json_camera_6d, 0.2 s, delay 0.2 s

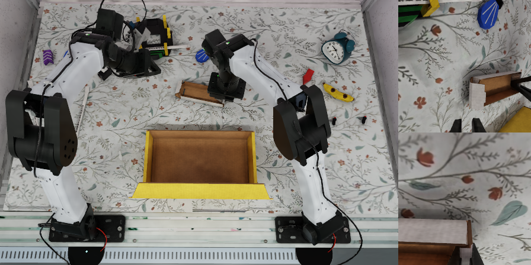R 77 -101 925, -2 37 93, 98 21 -6, 8. L -127 -180 874, 60 7 80, 80 -2 -60, 9. Camera 867, 1 -31 -95
{"right": {"position": [0.077, -0.101, 0.925], "rotation": [0.220, -0.905, 0.364, 0.975, 0.212, -0.062], "gripper": 0.008}, "left": {"position": [-0.127, -0.180, 0.874], "rotation": [0.023, -0.998, 0.065, 0.799, -0.021, -0.602], "gripper": 0.009}}

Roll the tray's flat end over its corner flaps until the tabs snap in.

{"right": {"position": [0.077, -0.101, 0.925], "rotation": [0.221, -0.904, 0.365, 0.975, 0.212, -0.063], "gripper": 0.001}, "left": {"position": [-0.121, -0.171, 0.891], "rotation": [0.049, -0.983, 0.176, 0.644, -0.103, -0.758], "gripper": 0.008}}
